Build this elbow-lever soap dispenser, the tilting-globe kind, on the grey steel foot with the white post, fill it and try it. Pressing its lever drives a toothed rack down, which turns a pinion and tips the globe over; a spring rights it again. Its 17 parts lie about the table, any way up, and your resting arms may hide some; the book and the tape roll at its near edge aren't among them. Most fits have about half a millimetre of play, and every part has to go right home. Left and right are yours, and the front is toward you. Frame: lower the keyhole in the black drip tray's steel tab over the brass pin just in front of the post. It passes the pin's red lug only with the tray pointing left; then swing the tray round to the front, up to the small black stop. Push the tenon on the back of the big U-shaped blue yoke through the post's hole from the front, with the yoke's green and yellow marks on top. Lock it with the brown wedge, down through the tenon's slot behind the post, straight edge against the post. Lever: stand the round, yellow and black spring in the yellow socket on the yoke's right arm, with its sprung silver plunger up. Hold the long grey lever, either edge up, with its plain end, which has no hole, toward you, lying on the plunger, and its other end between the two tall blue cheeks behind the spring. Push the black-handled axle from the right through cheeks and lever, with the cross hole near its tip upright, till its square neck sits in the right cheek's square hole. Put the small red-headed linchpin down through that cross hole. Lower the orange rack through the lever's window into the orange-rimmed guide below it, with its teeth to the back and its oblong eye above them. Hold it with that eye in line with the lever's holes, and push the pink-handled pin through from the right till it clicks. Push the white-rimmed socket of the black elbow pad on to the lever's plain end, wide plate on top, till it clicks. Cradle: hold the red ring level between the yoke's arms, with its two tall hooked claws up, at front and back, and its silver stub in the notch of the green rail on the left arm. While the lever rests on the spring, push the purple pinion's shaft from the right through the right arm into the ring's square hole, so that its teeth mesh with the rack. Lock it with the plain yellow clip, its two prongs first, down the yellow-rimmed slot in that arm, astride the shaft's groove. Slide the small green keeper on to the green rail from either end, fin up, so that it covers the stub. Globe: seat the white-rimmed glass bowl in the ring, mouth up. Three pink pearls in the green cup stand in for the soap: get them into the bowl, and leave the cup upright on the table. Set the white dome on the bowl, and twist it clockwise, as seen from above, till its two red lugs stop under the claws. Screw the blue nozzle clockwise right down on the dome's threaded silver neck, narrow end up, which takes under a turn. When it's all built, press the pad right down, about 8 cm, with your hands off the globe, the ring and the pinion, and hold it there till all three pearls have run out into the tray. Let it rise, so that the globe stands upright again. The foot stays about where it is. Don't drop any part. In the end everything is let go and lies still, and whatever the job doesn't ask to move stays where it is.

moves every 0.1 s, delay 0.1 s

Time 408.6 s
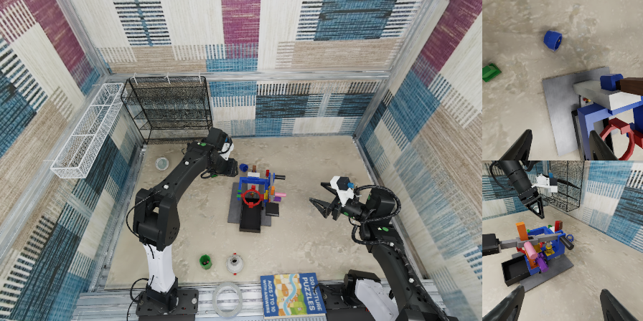C552 R560674352426519564566501575073 L485695386531590530593476473054

L468523527498470513500
L468522526499470512500
L466522524500470512500
L465522524501470513500
L466521524502472513500
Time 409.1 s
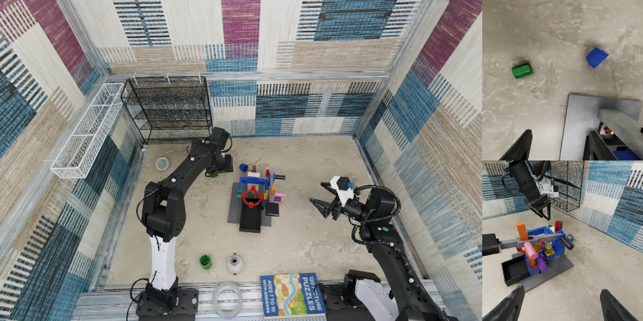C552 R560674352426519564566501575073 L477702394511593535599486505054

L468520521503475512500
L471518517503478511500
L476513513502483509500
L482512513503488507500
L485512512502492506500
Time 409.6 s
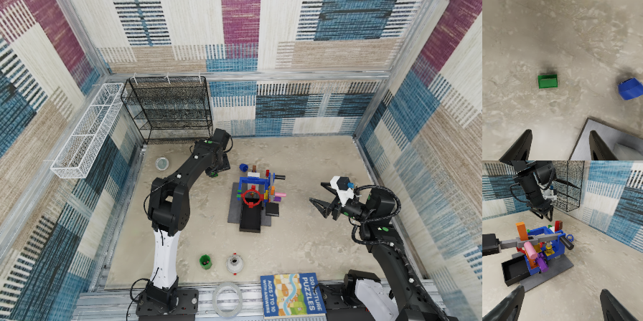C552 R560674352426519564566501575073 L470708399495593536596494529054

L486513511502494506500
L487515510501495506500
L487516510501496506500
L488515510501496506500
L488515510501496506500
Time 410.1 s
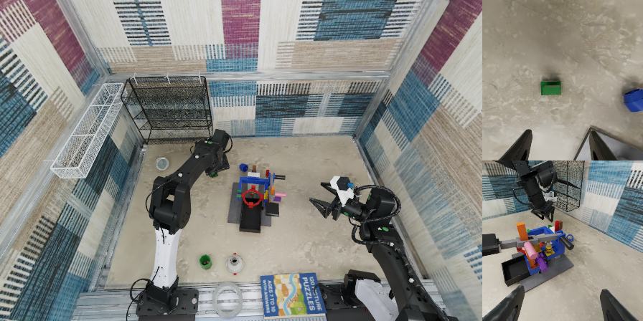C552 R560674352426519564566501575073 L469711401493593537594494533054

L488512508501496506500
L489509507501497506500
L490507506502497505500
L490506506501497505500
L490507505501497505500
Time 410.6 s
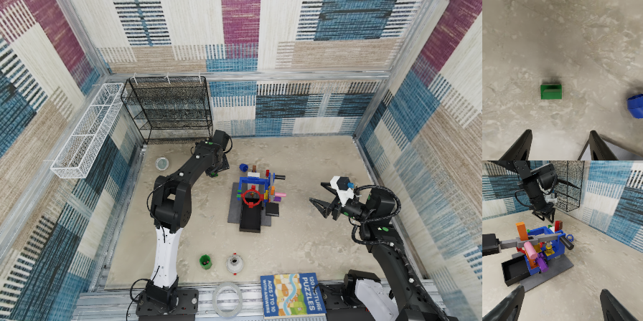C552 R560674352426519564566501575073 L468712402492592537594494534054

L489507504500497506500
L491507503500498505500
L494505503500499504500
L497501502
L499498502
